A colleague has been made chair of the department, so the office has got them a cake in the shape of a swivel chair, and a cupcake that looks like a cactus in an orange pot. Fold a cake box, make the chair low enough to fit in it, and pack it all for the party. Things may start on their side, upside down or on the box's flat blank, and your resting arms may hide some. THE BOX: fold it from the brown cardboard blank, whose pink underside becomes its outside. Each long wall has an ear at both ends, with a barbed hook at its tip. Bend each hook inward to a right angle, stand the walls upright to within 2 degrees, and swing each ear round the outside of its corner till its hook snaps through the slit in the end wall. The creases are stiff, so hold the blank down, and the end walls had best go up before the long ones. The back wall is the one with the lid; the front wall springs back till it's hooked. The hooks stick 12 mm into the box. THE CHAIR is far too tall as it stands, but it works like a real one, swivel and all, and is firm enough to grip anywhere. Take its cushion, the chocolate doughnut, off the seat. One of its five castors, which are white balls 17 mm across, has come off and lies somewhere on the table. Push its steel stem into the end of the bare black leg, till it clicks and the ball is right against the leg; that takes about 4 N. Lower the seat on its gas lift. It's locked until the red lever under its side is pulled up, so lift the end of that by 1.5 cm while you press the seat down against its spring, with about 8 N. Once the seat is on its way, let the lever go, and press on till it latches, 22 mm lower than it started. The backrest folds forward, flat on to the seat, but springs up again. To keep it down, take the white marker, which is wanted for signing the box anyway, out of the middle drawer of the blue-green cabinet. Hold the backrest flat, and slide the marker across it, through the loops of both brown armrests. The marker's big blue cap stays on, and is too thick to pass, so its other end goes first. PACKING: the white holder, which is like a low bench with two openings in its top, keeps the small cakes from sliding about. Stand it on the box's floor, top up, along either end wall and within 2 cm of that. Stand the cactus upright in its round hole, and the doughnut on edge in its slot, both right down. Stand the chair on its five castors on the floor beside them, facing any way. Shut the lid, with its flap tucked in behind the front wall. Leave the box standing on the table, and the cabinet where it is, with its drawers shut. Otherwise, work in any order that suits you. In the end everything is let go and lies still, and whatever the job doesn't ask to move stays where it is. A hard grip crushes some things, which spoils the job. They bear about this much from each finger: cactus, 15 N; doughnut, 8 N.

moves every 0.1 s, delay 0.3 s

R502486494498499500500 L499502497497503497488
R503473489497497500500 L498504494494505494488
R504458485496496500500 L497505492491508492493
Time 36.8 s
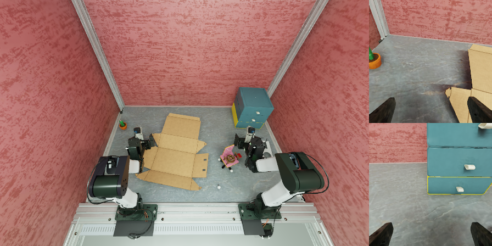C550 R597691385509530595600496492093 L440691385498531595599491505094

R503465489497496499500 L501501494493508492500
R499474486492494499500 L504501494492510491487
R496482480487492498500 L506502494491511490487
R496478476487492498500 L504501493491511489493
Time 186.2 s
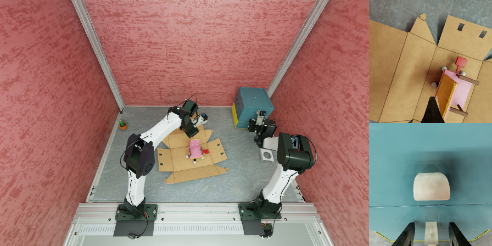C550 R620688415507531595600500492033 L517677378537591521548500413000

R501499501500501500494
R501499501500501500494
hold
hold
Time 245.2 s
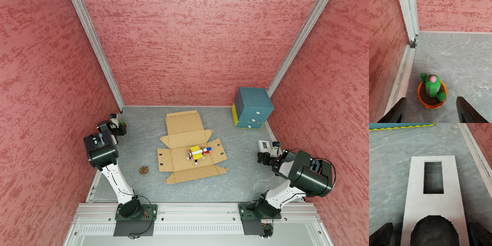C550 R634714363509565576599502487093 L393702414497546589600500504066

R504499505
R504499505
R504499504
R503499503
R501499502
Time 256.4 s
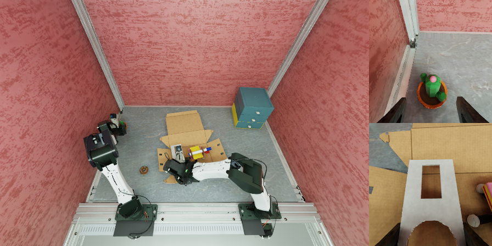C550 R494706352485564575598502518066 L393702414497546589600500504066

R502504500
R502507500
R502510500500500498490
R501511501
R500510501
R499508502
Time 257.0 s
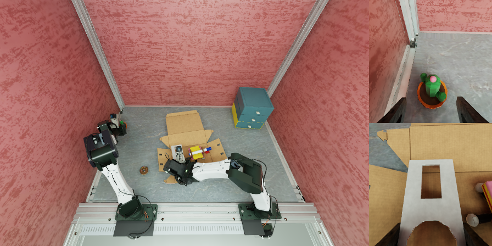C550 R494707352486564575598501518066 L393702414497546589600500504066

R498506502
R498506502
R498507501
R498506501
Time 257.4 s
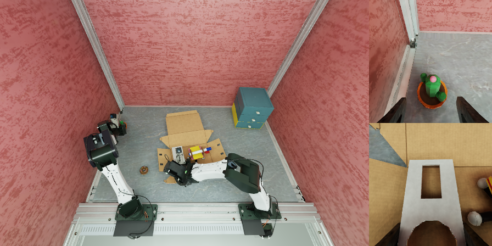C550 R495711352487565575598498518066 L393702414497546589600500504066

R498504501
R498502501
R499502500
hold
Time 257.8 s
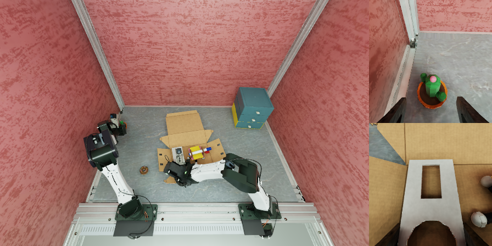C550 R495713352487565575598499518066 L393702414497546589600500504066

hold
hold
hold
R499501500500500500514
R500501500500500499511
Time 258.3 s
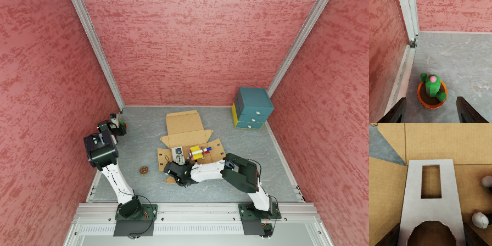C550 R494713352487564575598499518066 L393702414497546589600500504066

R500501500500500499508
hold
hold
hold
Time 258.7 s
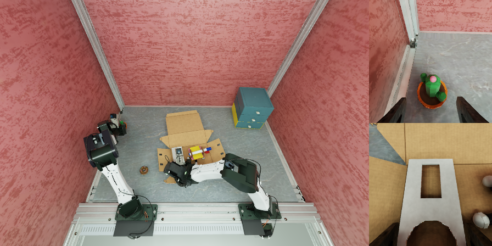C550 R494714352487564576598499518077 L393702414497546589600500504066

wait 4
R499488496 L501506507500500500506
R498477492 L502513513500501500506
R498466490 L502517517
R497456488 L500518519
R496444489500500505500 L502514519
R497437491499500506500 L501509520
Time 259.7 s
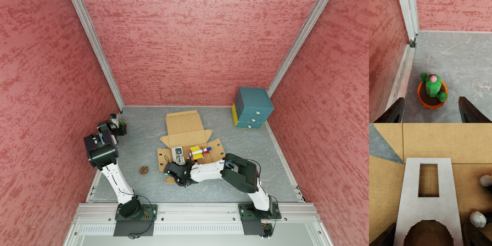C550 R495713352489565575598496518077 L393704415497547588600499503071

R499449494499501505500 L499504517502499502500
R501451495497500504484 L498502513
R504453496496500503484 L498501509
R505448496494500504492 L498500508
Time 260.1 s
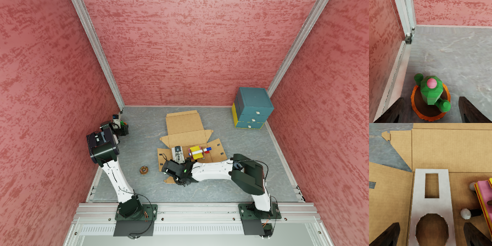C550 R494701350488565575598497518077 L394709418499548588600499502071

R511446503493499506488 L499501507
R519449509491499507488 L499501507
R521463510492499505493 L499501507
R524476513492498504487 L499501507
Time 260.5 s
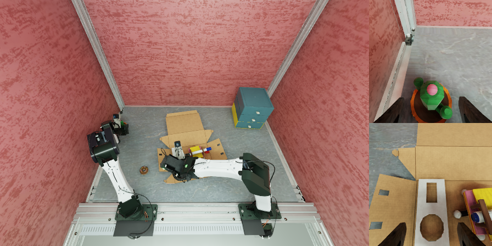C550 R494689349488566574598498518059 L393709419498548588600499502071

R524486515492496504487 L499501507
R528490518491495505493 L500501506
R521491512493495505500 L500501504
R518490513494495506487 L500500502
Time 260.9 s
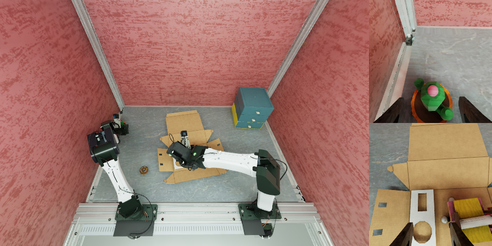C550 R501680355488569571599502515044 L393709419498548588600499503071

R517490514495494507487
R522491518494494508493
R518489515496495508500
R516487515496495509486
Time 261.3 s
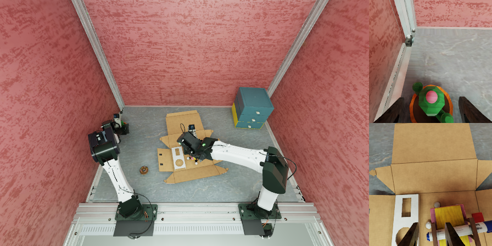C550 R511680362489574566599502514031 L393709421497547588600500503071

R515487515496493509486
R520488519495493509493
R516488515496494508500
R515489515497494508495
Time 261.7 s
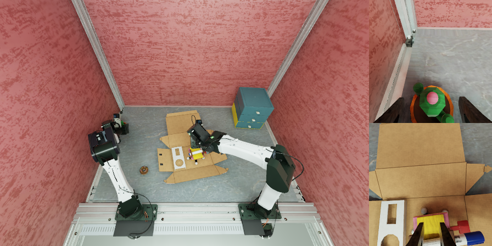C550 R520681370487578561599505514014 L393709421497547588600500503071

R514489515496493508495
R519490519496493509500
R514489516497494508500
R512492516497494508496
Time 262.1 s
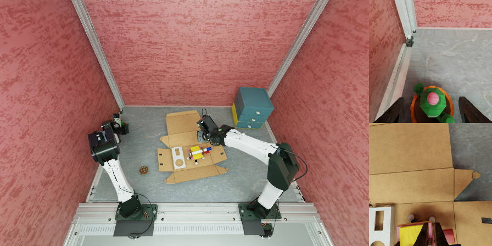C550 R529681377486581557599508514007 L393709421497547588600500503071

R510495517496493508500
R514501521495493508500
R512503516495494507500
R512506515495494506500
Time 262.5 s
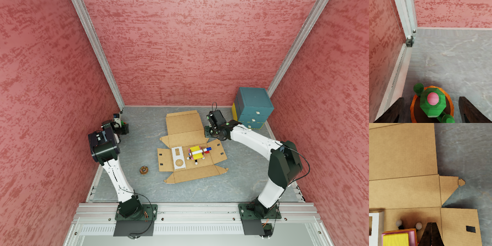C550 R539682384482583553598512514000 L393709421497547588600500503071

R511505516494493507500
R513505520495493508500
R511503517496494507500
R509503512496494506500
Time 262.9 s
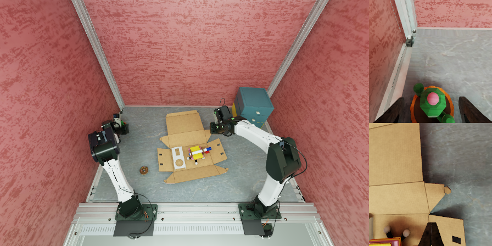C550 R547685391480585548598515513000 L393709421497547588600500503071

R504500510496493506500
R501499510497493507500
R501499508497495507500
R502499505497496506500
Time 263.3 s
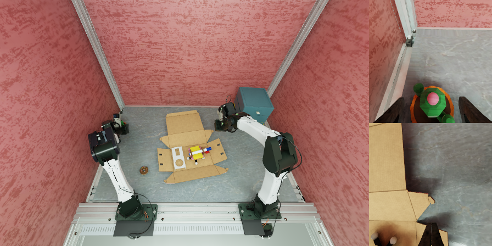C550 R555689398478587544598518513000 L393709421497547588600500503071

R498498504498496506500
R497496504498495506500
R497496504499496506500
R498496504499496506500
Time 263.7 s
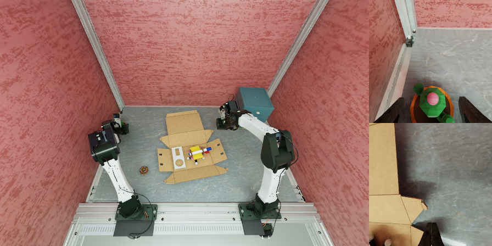C550 R558690401476588541597520514000 L393709421497547588600500503071

R498497503498496506500
R495496502499496505500
R493495501499497505500
R492494498500497505500
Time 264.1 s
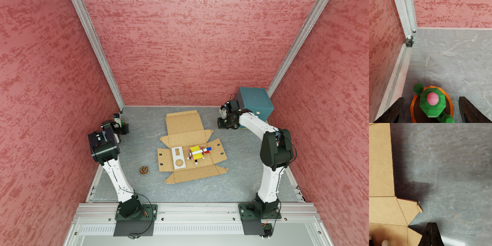C550 R560691403475588540597521515000 L393709421497547588600500503071

R491493499500497505500
R491493499500497505500
R491493499500497505500
R491493499500497505500
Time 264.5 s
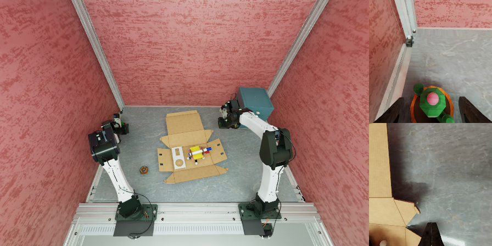C550 R561692403475589538597521515000 L393709421497547588600500503071

R491493499500497505500
R491493499500497506500
R491493500500497506500
R491493500500497506500
R491493500501497505500
R492494500500498505500
R492494499500498505500
R492494500500498505500
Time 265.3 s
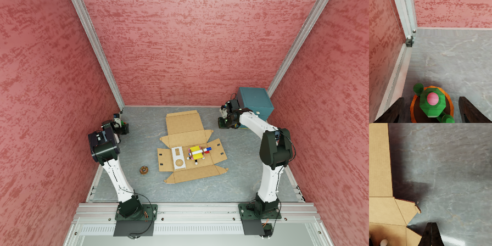C550 R561692403474589538596521515000 L393709421497547588600500503071

R492494500500498505500
R492494500500498505500
R492494500500498505500
R492493500501498505500
R493494499501498504500
R495496499500498503500
R496496500501499503500
R496496500
R497496500
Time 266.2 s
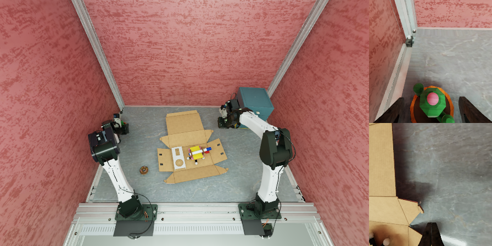C550 R560691403472588538596523516000 L393709421497547588600500503071

R497496500
R497496500
R497496500 L500500500500500500485
R497496500 L500500500500500500485
R498496500 L500500500500500500492
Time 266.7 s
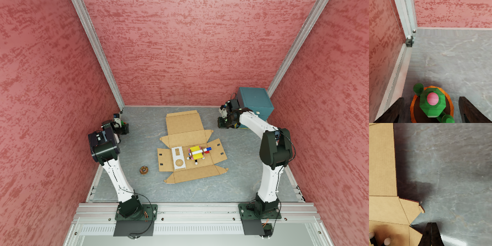C550 R559691403472588537596524517000 L393709421497547588600500503071

R499496500
R499497500
R500497500
R500498500 L500500500500500500492
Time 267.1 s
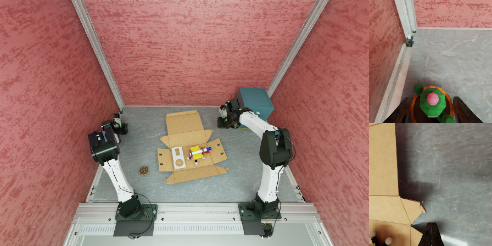C550 R559691403470588537595525517000 L393709421497547588600500503057

R501498499 L500500500500500500492
R501498499 L500500500500500500495
R501498499
R501498499
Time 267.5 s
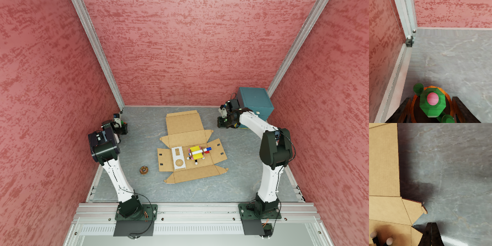C550 R558691403470588538595526518000 L393709421497547588600500503053

R501498499
R501498499
R501498499
R501498499
R501498499
R501498500
R501497500
R500496501
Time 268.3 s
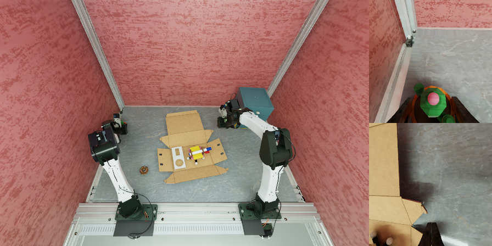C550 R558691403470588537595526518000 L393709421497547588600500503051

R500496500
R500496500
R500496500
R500496500
R500496500
R500496501
R500497501
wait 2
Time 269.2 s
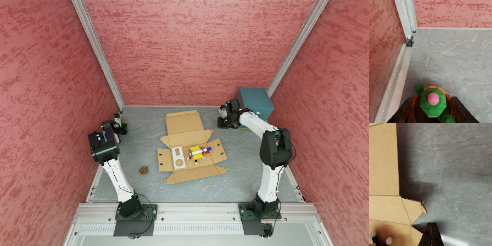C550 R559691403470588537595526518000 L393709421497547588600500503051

hold
L500489500
L501478499
L513469491
L525460482
L535457475
L538461474
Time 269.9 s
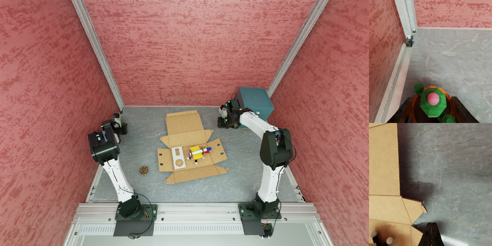C550 R559691403469587538595526518000 L393709421497547588600500503051

L535469473
L522480480
L521480480502498499500
L522477479503498500500
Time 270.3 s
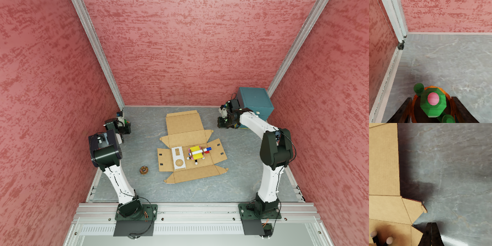C550 R559691403469587538595526518000 L404700414499548588600500502051

L530473473503498500500
L523473481504499500500
L523473481504499500500
L523479478
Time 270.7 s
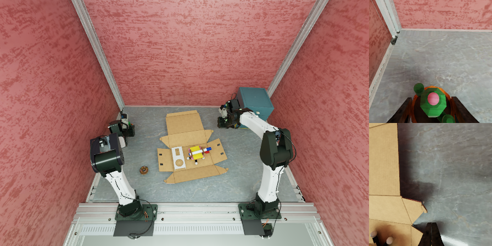C550 R559691403469587538595526518000 L413697408499550587600499502051

L530482471
L524483478
L523486478
L523491475500497500500
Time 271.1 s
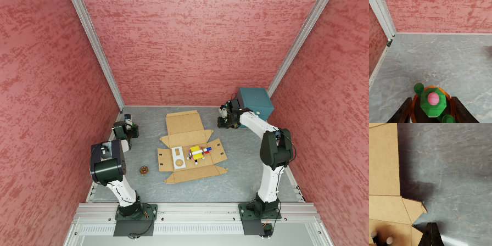C550 R559691403469587538595526518000 L422692402499548588600499501051

L529495468499496500500
L523494476
L521494477501497499500
L520497475501496499500
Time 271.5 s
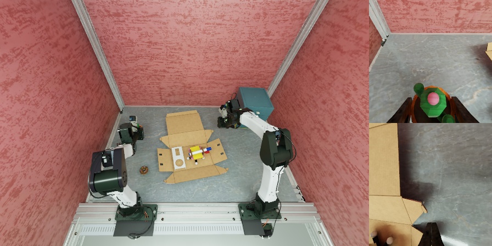C550 R559691403469587538595526518000 L432688396500547588600500500051

L526499469500496499500
L522496476
L519495477501496500500
L519498475500495500500
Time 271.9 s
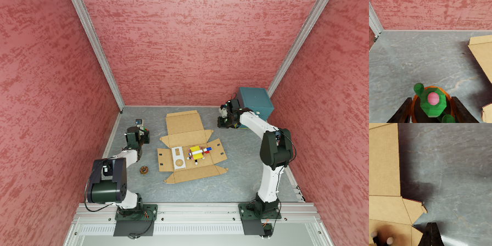C550 R559691403469587538595526518000 L442688389501548588600499499051

L526501469500495500500
L518500476500496500500
L515501476500494499500
L515503475499493500500
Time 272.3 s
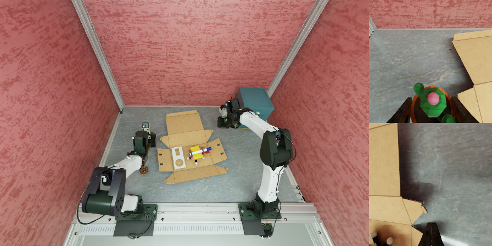C550 R559691403470587538595526518000 L452687383502547588600499498051

L523504469499495500500
L515503476500495500500
L510505477500493500500
L512507475499492500500
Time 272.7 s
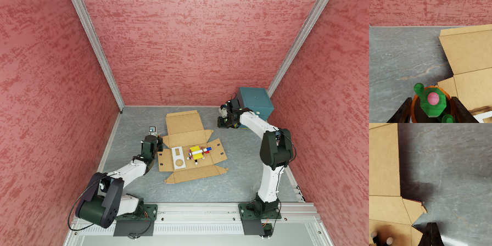C550 R559691403470587538595526518000 L463687376503547588600499497051

L520508470499494500500
L512506476500494500500
L508506478500492500500
L509508477500492501500
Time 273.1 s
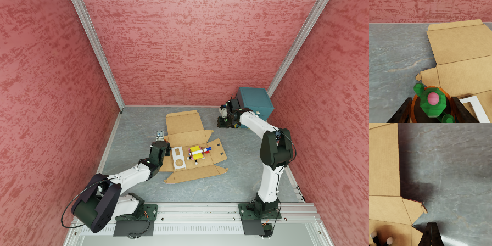C550 R559691403470587538595526518000 L473688369504547588600499496051

L518510473500493501500
L511509479500494502500
L509506482500492501500
L511500483502492500500
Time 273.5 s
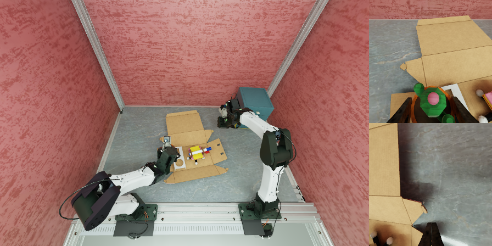C550 R559691403470587538595526518000 L481689363505547588600498496051

L517500482502493500500
L514501483501493501500
L504505488501492501500
L498507492502492502500
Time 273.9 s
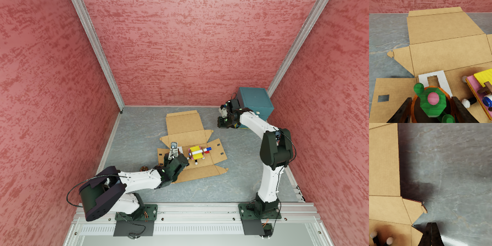C550 R559691403470587538595526518000 L491692355505549587600499495051

L495509493502493502500
L494506496502494502500
L493503498502495502500
L492502501503496501500
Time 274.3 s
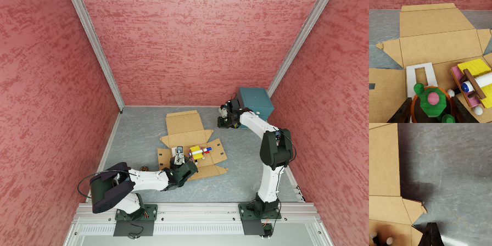C550 R559691403470587538595526518000 L497695350504549587600498497051

L492504501503496502500
L492506501503497502500
L491508500502497502500
L490506499502497502500
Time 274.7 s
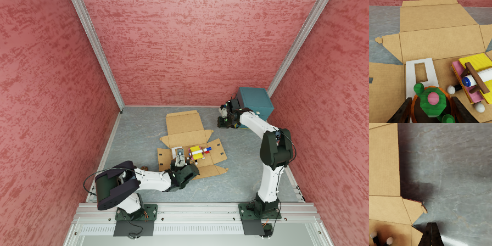C550 R559691403470587538595526518000 L498698349502549587600498498051

L489503499502497503500
L489502499502497503500
L488501499502497503500
L488502499501497503500
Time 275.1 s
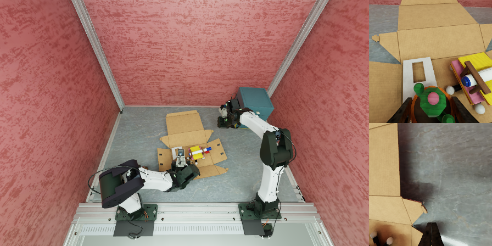C550 R559691403470587538595526518000 L498699350503549587600497499051

L488502499501497504500
L487502498501497504500
L487502499501497504500
L487502499501497504500
